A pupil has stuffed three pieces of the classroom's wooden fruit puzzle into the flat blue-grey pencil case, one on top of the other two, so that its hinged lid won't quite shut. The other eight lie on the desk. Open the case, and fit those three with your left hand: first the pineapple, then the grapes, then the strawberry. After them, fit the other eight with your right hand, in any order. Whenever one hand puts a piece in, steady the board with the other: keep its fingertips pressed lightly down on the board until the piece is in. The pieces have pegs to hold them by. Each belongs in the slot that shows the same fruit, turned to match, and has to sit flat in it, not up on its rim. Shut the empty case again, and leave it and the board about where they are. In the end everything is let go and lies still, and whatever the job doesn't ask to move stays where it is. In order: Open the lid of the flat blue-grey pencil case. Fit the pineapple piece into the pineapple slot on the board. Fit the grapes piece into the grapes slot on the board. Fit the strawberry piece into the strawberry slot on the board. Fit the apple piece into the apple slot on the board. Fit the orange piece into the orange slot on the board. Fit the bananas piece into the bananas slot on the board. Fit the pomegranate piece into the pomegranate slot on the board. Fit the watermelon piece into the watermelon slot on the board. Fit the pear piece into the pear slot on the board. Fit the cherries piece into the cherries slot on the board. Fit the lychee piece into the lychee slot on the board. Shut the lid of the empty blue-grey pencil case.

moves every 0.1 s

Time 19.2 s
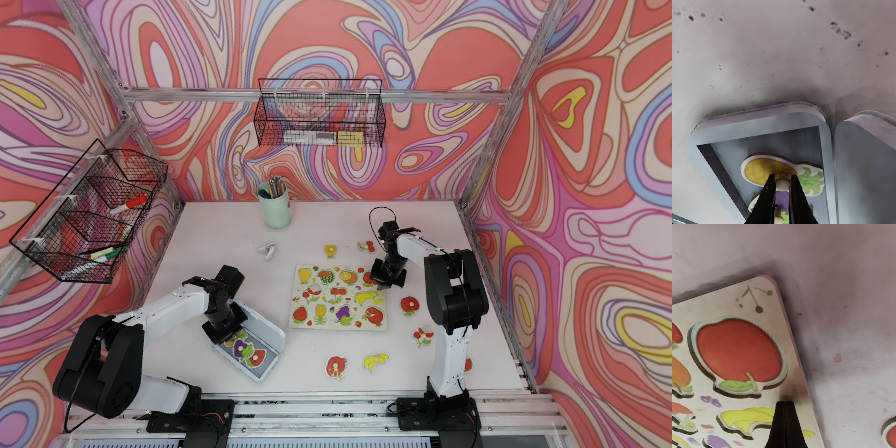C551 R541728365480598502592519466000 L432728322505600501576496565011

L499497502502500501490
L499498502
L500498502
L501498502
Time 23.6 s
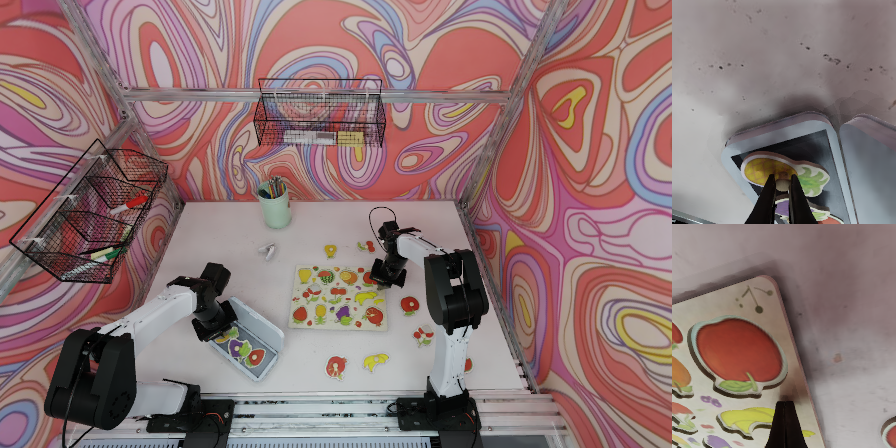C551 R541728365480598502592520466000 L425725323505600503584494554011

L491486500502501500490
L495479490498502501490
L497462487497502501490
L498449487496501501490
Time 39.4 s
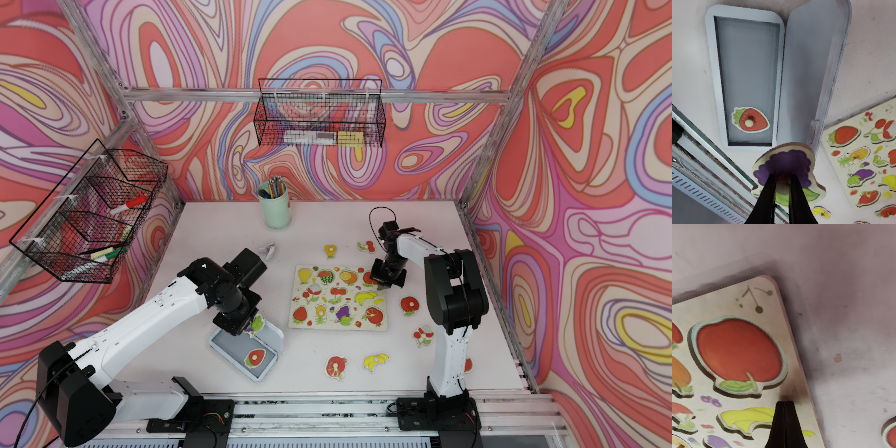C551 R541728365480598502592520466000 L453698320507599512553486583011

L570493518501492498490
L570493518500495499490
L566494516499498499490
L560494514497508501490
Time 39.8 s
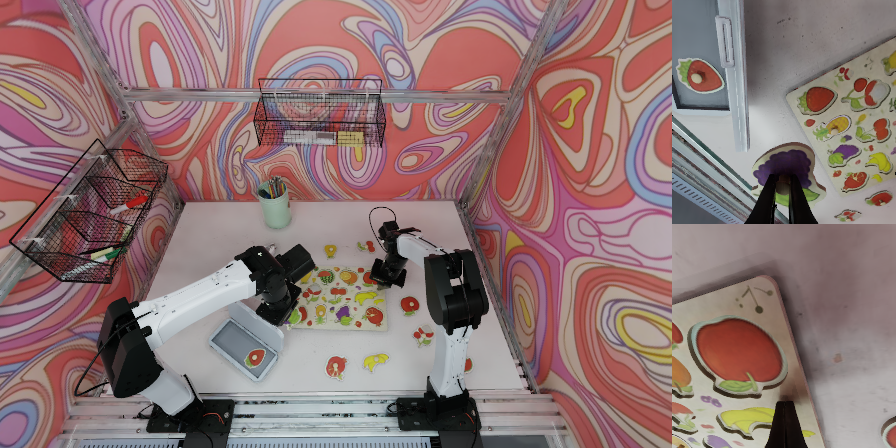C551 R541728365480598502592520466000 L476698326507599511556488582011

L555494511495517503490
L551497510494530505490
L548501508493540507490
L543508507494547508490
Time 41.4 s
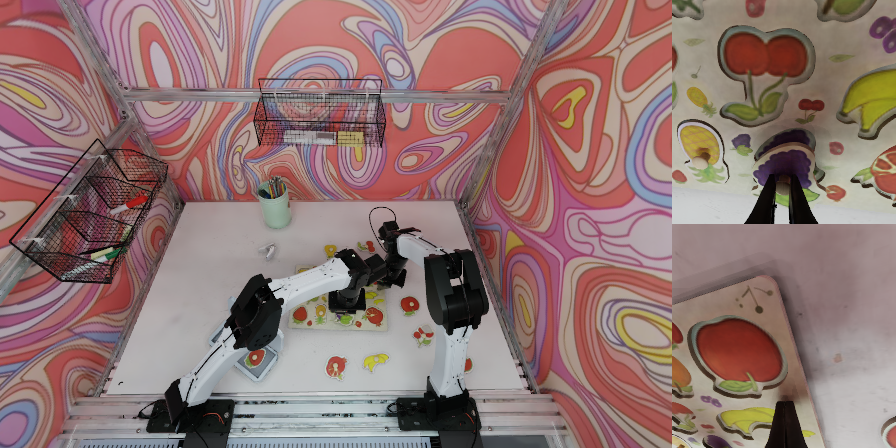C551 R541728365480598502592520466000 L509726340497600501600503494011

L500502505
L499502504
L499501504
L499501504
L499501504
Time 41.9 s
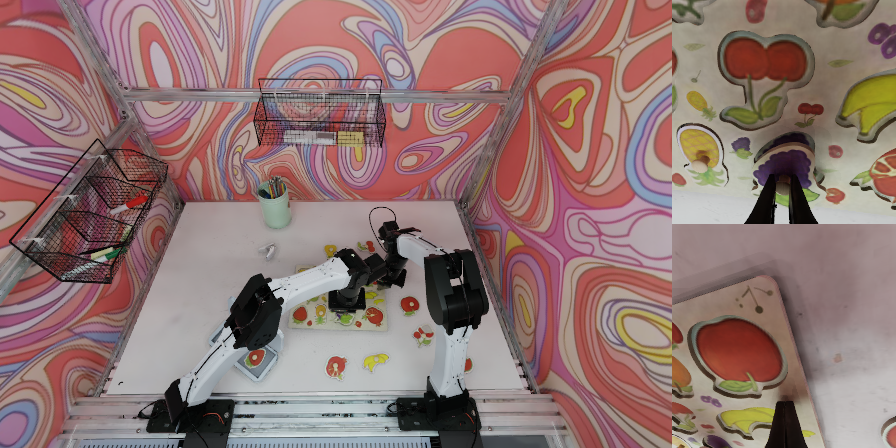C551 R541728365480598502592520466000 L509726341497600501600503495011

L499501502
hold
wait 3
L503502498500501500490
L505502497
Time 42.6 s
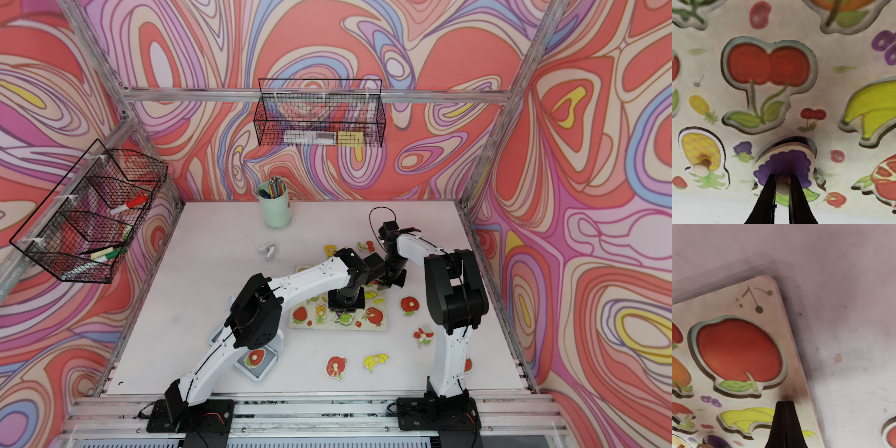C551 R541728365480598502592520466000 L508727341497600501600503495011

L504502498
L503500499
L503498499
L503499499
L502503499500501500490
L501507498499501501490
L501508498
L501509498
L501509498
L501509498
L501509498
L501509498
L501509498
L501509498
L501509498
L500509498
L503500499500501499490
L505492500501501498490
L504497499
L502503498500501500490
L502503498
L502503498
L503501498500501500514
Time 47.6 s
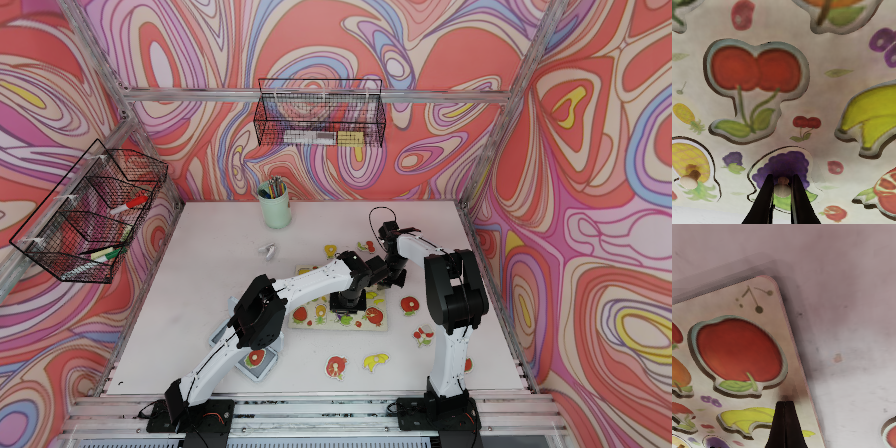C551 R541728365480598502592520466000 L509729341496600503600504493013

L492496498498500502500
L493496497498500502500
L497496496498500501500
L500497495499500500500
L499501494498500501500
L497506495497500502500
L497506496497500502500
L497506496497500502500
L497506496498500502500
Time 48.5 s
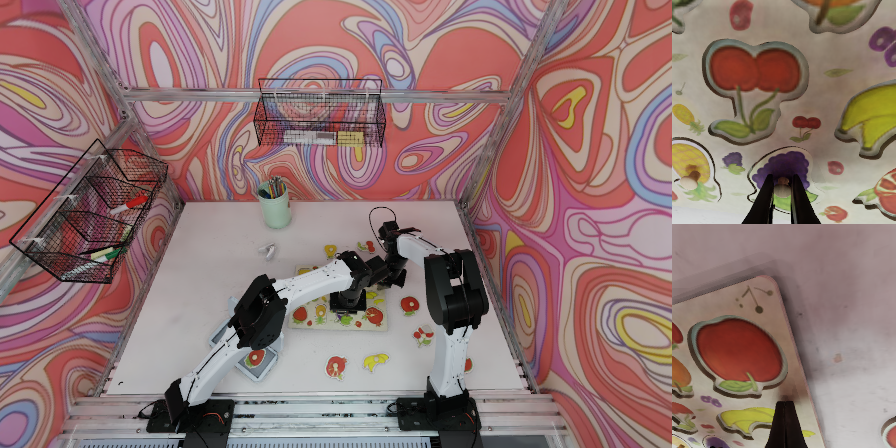C551 R541728365480598502592520466000 L509729341496600503600504493013

L497506496498499502500
L496506496498499502500
L496506496498499502500
L497506496498500502500
L497506496498500502500
L499500498499500500509
L501495501501500499509
L497483498500500500506
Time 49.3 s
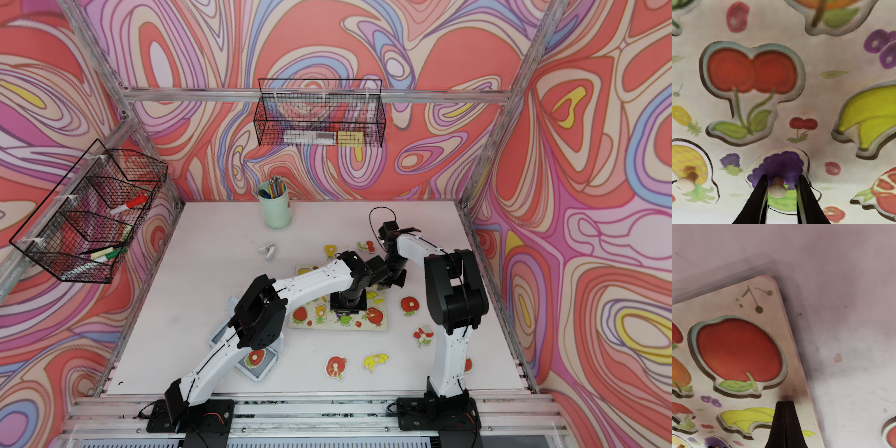C551 R541728365480598502592520466000 L510729342496600503600504492021

L492471495499500501500
L488449494499505500500
L485429494500510497500
L479416491501522495514
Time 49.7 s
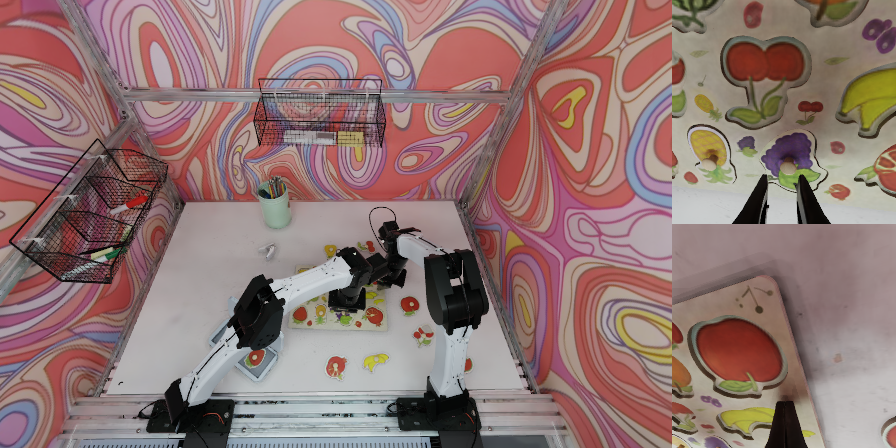C551 R541728365480598502592520466000 L507723340494600501599506486025

L474407486501532493514
L465412481501541492508
L455428476500547495500
L446450471499550498500
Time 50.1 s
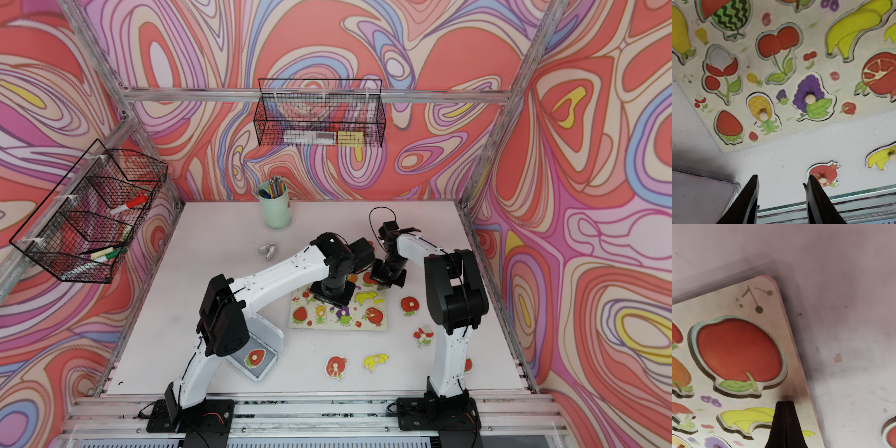C551 R541728365480598502592520466000 L497702336499600503587502451035

L446462470499552497500
L447473469499554496500
L450477470500555494500
L450484470501556493500
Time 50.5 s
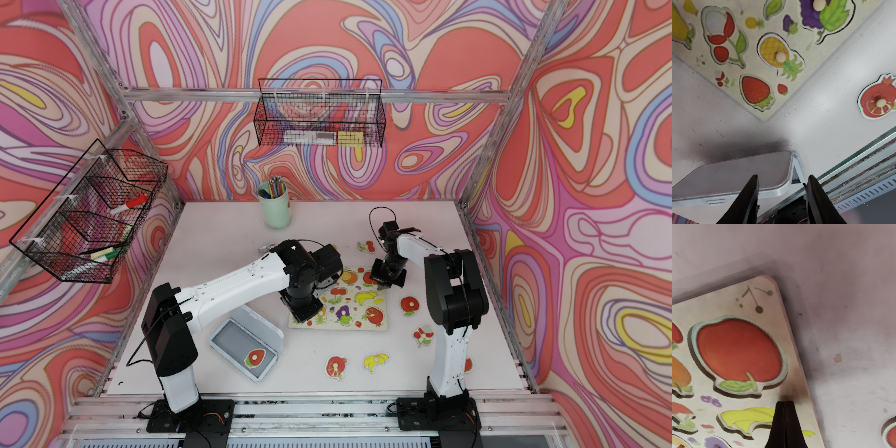C551 R541728365480598502592520466000 L477698328496600499552501415035

L450490470501558493500
L451499471502560493500
L453506473502562493500
L461519478503562493500
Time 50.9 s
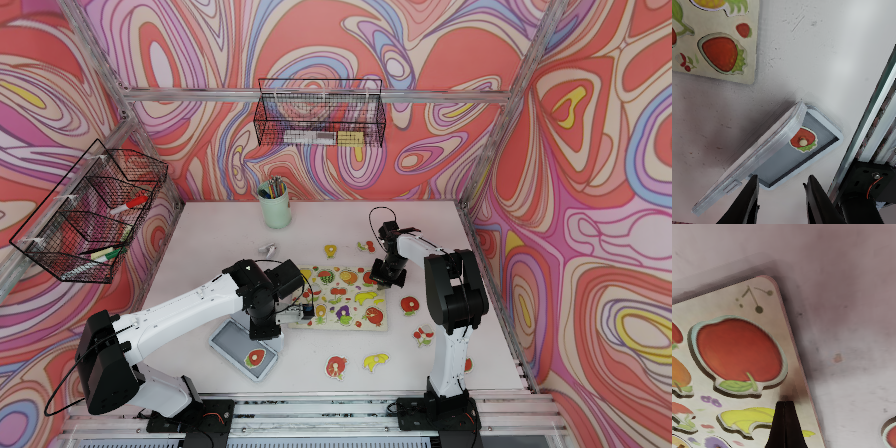C551 R541728365480598502592520466000 L458701319496600499500499400035

L469528484504562492500
L479540486502551493500
L485547488500541495500
L496543492499526495500
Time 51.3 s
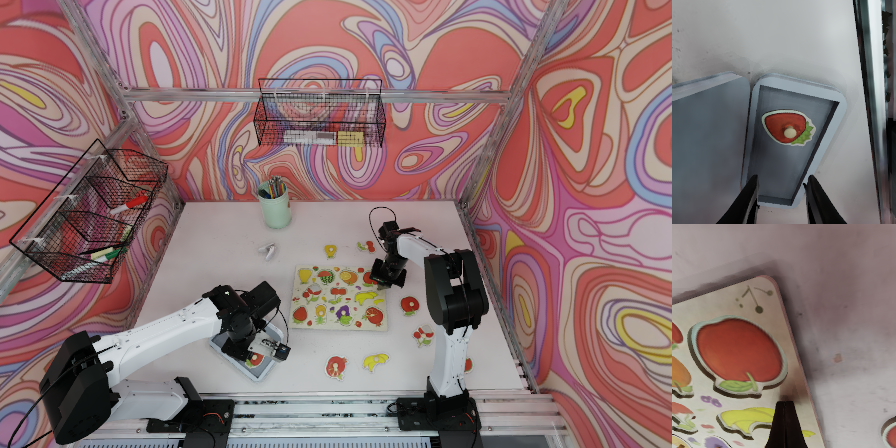C551 R541728365480598502592520466000 L446717314492600497455493411035

L503537496500515494500
L508524500500508493500
L508516499500504493500
L509505500500502493500
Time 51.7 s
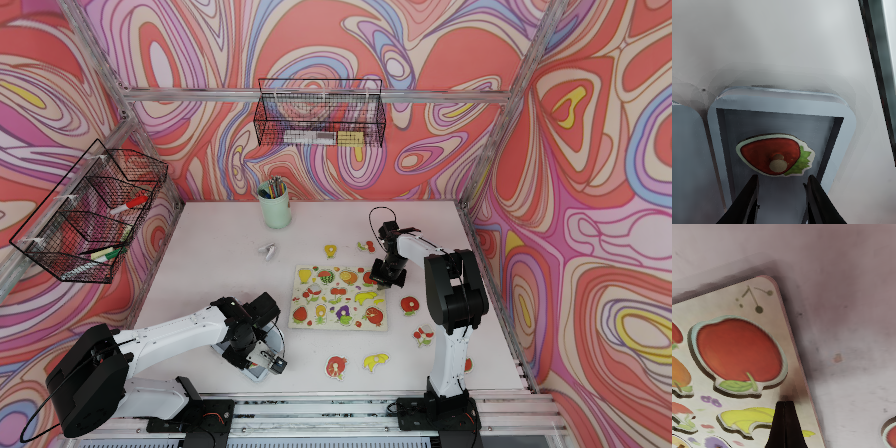C551 R541728365480598502592520466000 L445726313491600496447492416035

L508500499500500493500
L507497498499500494500
L505497496499500495500
L505497495498500495500
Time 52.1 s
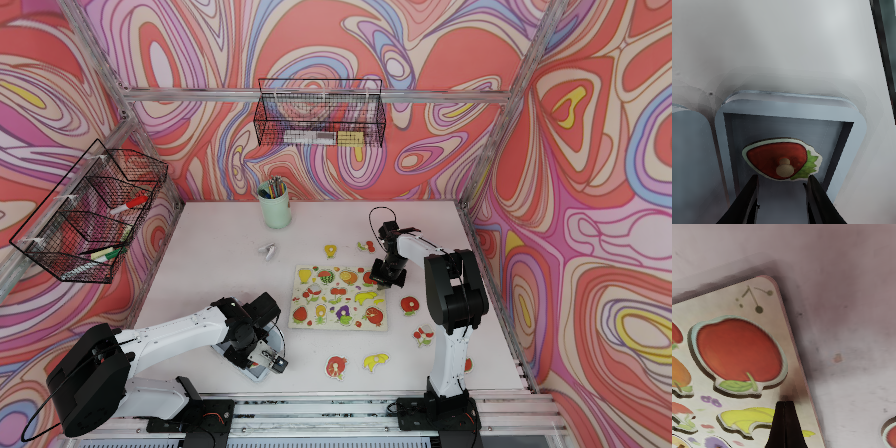C551 R541728365480598502592520466000 L446727314492600497446494416035

L504497495498499495500
L504497496499499496500
L503497497500500497500
L502497499
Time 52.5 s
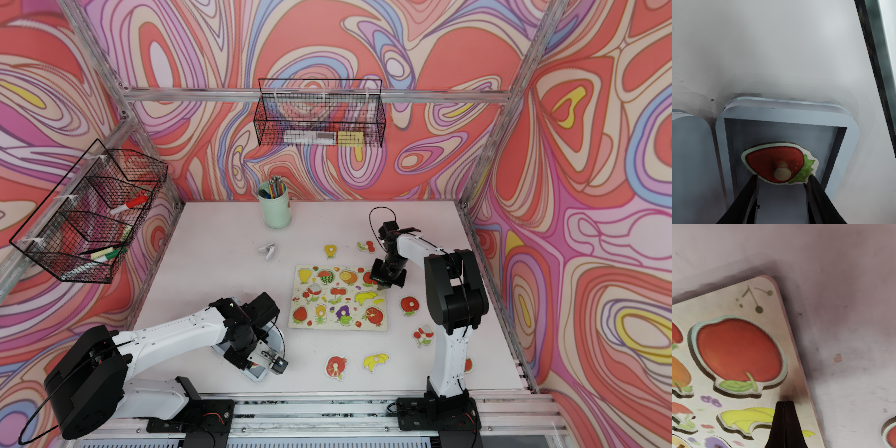C551 R541728365480598502592520466000 L447726313496600496446494416035

L501498499
hold
hold
hold
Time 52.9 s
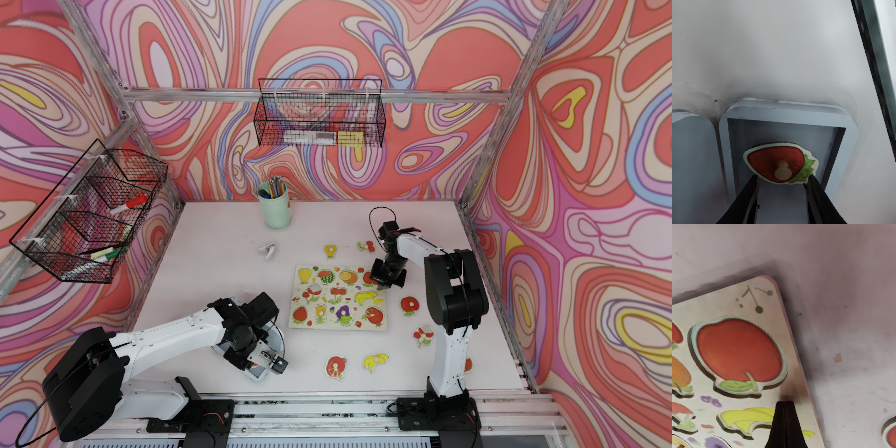C551 R541728365480598502592520466000 L447726313497600496446495416035

L500505500499500501490
L501510500498500503490
L499514498496500505488
L497517497494500506494
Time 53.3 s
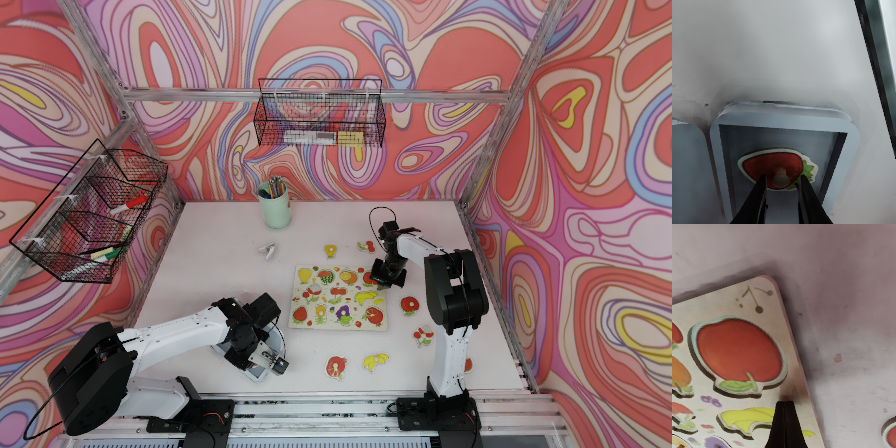C551 R541728365480598502592520466000 L447728312494600493446491416022

L498512497496500505493
L499507498498500503500
L499506499499500502481
L499504499499500501482
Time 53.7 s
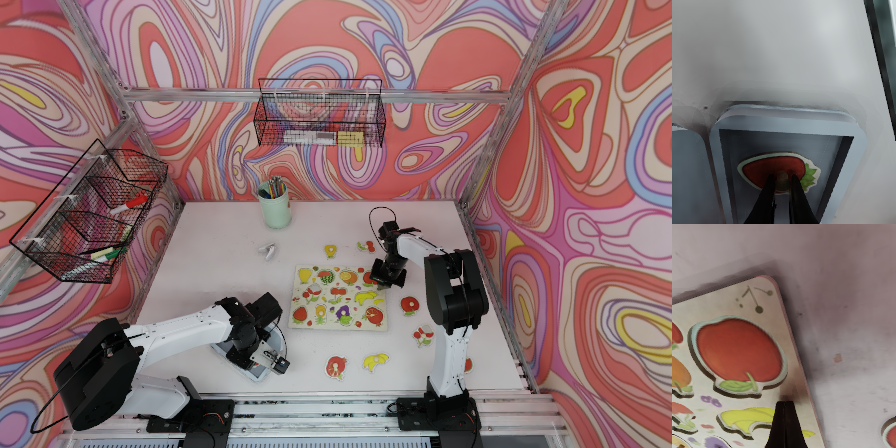C551 R541728365480598502592520466000 L447729313494600493446491416012

L500500499500500500489
L501497500502500498489
L500498498501500499489
L499499496499500501490
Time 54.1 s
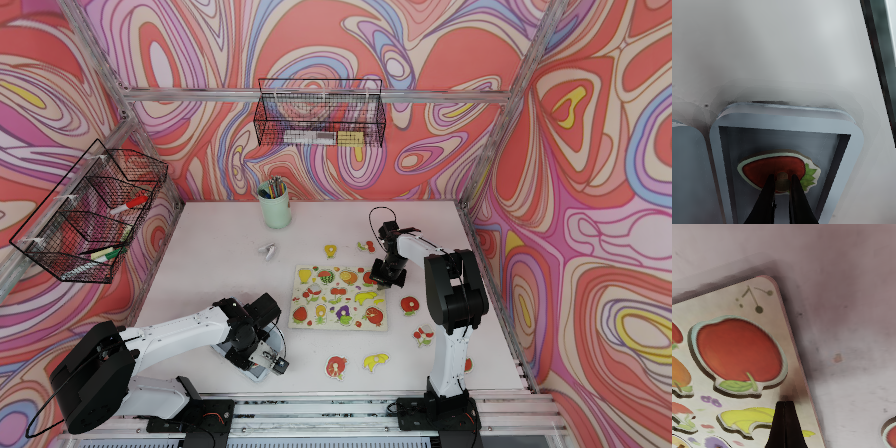C551 R541728365480598502592520466000 L447728313495600494446492416012

L499500496
L498501495
L498501496
L498501497
L498501497
L498501497
L498501497
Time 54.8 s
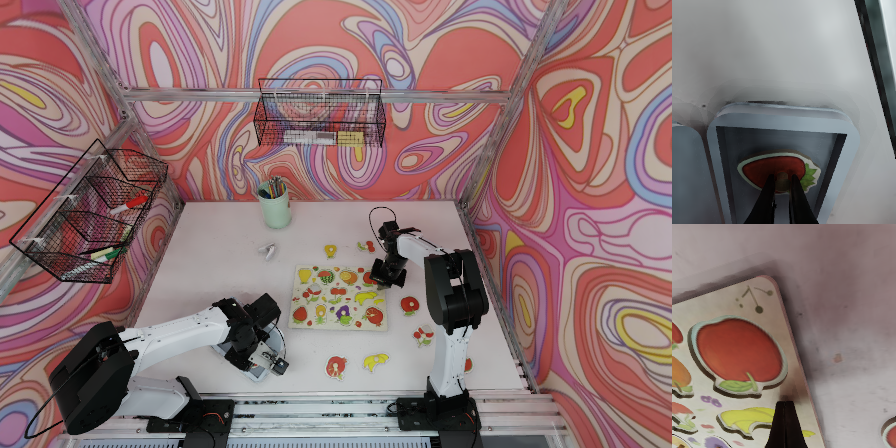C551 R541728365480598502592520466000 L447728312494600494446492416012

L499501497
L499501498
hold
hold
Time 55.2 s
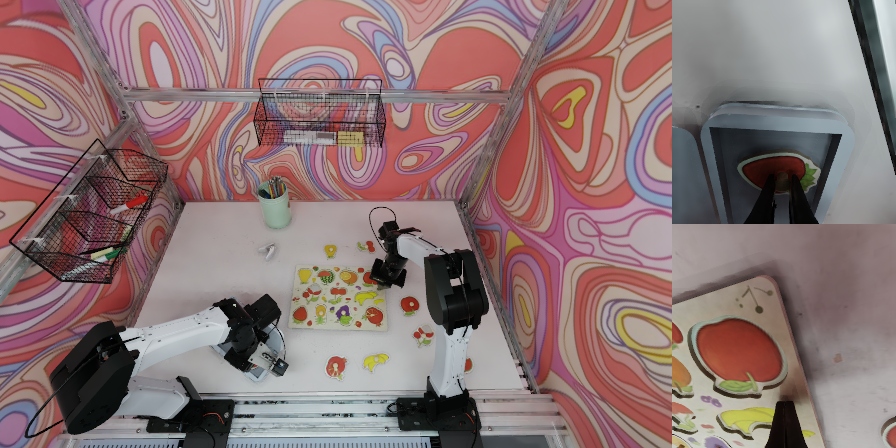C551 R541728365480598502592520466000 L447728312493600493446490416012

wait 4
L503495502502500498490
L505491504504500496490
L507485507507500493490
L509479509510500490490
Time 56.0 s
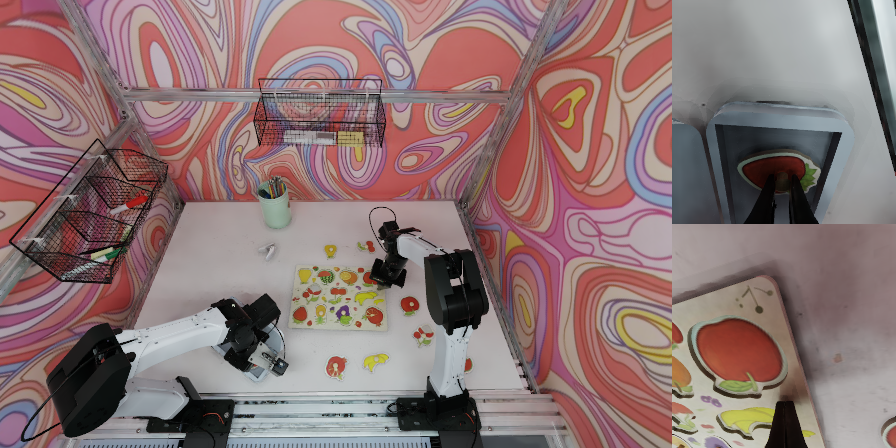C551 R541728365480598502592520466000 L447727312496600496446494416012

L501475501505500495490
L491474491499501500490
L489460489496501504490
L492445492497500503490
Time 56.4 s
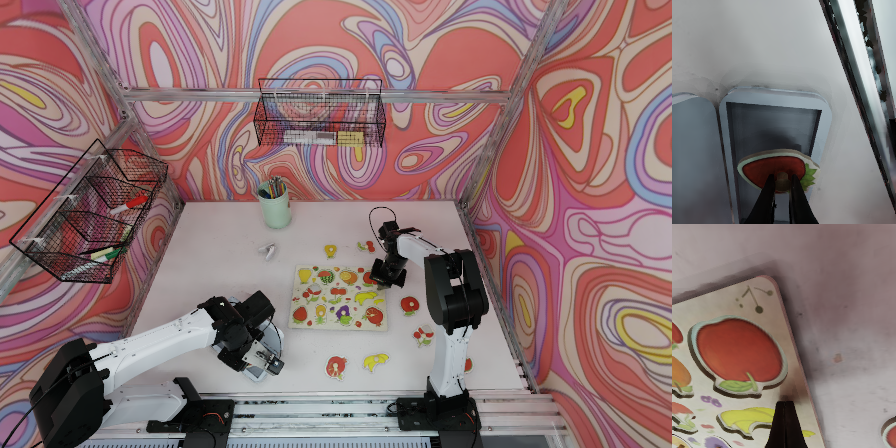C551 R541728365480598502592520466000 L446718311496600496446495416012

L500434503501499500490
L502433508503498498490
L502450519502493499490
L502465529501488501490
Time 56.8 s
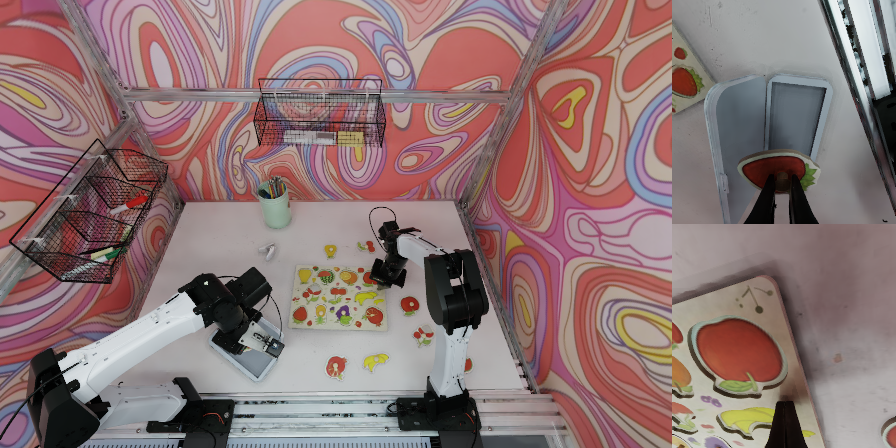C551 R541728365480598502592520466000 L449698316500600500448500414012

L506484540498482503490
L511494547497479504490
L521500550498477503490
L529504551498475502490
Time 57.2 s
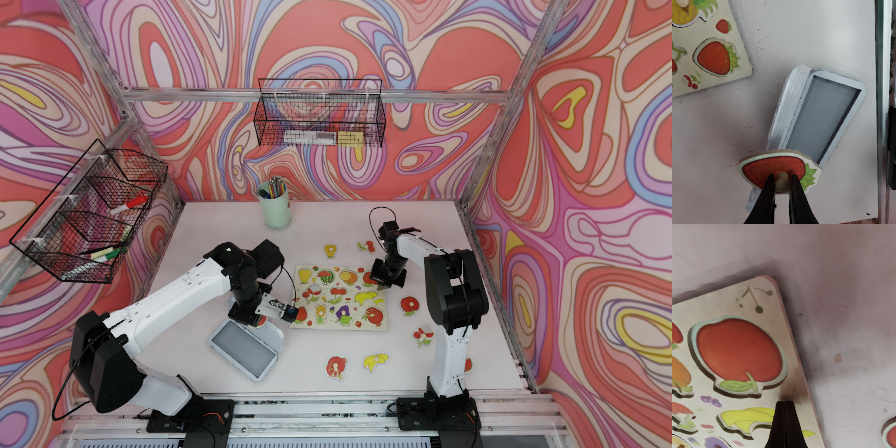C551 R541728365480598502592520466000 L454698330496600494467493406012

L540509545499475501490
L547514540499473501490
L551523532500474499490
L554530527502474497490
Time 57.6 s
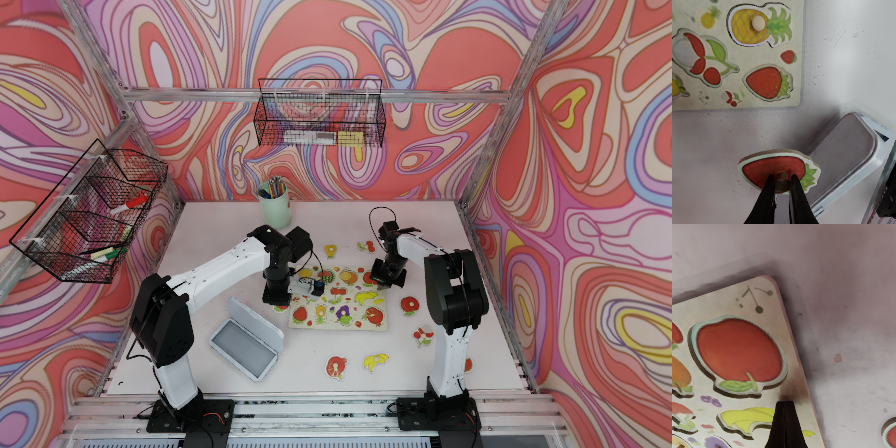C551 R541728365480598502592520466000 L467705341495599489491489401012

L541540517501479498490
L530547512501483498490
L516545509502489499490
L508543505502493499490
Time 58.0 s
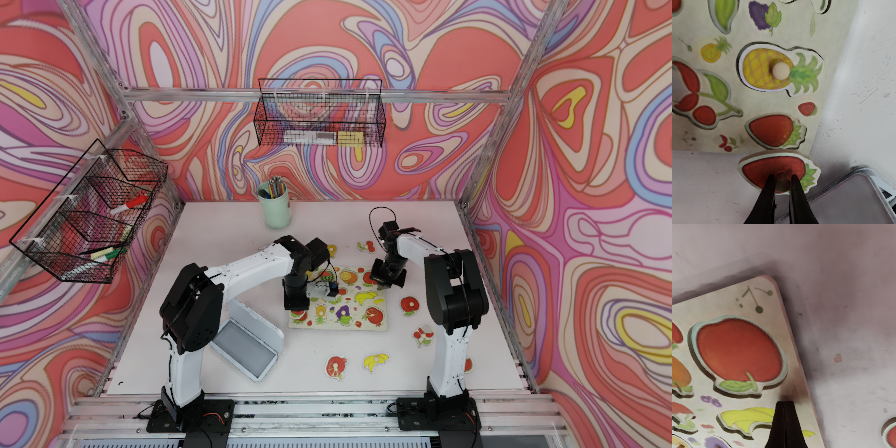C551 R541728365480598502592520466000 L474719342495599486506486401012

L504532504502496499490
L504523504502498499490
L505513506502499498490
L504507505
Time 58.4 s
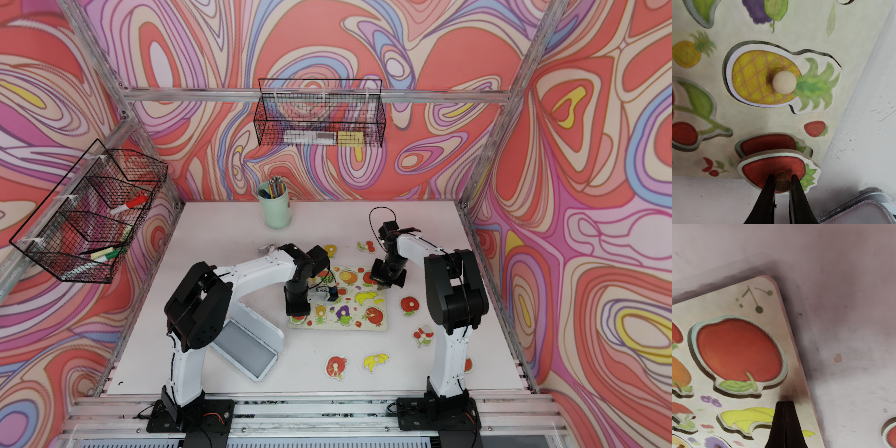C551 R541728365480598502592520466000 L474725342495599486508486401012

L503505504
L502504503
L501504503
L501504503
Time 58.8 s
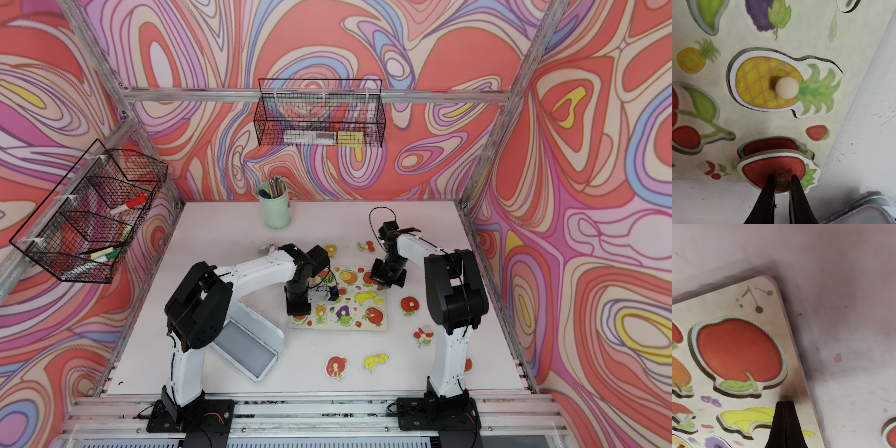C551 R541728365480598502592520466000 L475725342496599486508487401012

L501504502
L500503502
L499502501
hold
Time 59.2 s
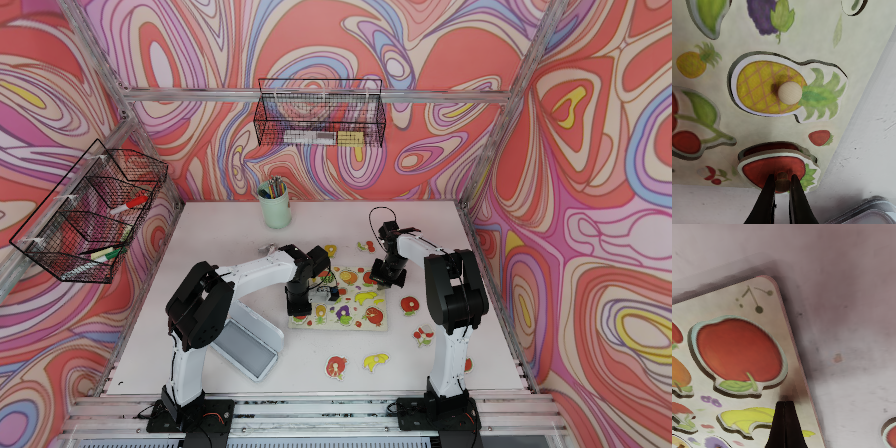C551 R541728365480598502592520466000 L475726342496599487508487401011

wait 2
L500501503
L500503504501498500490
L500503504
L501502503
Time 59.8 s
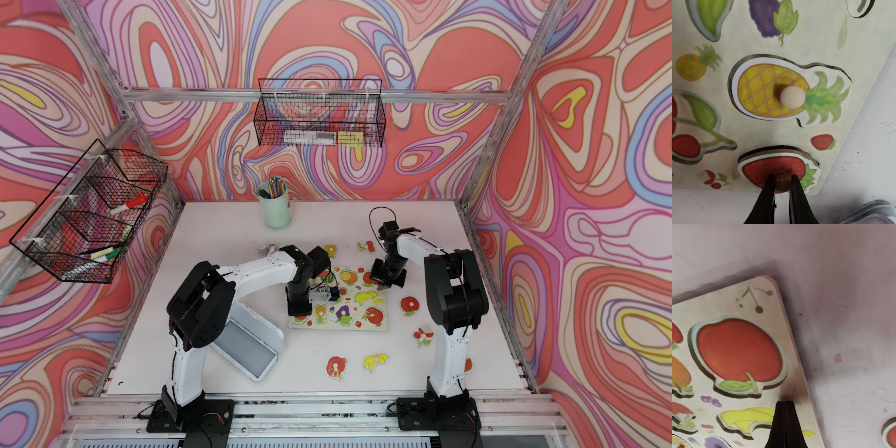C551 R541728365480598502592520466000 L475727343496599487509487401011

L500503501500499501490
L498505500
L498506500498500502490
L498506500
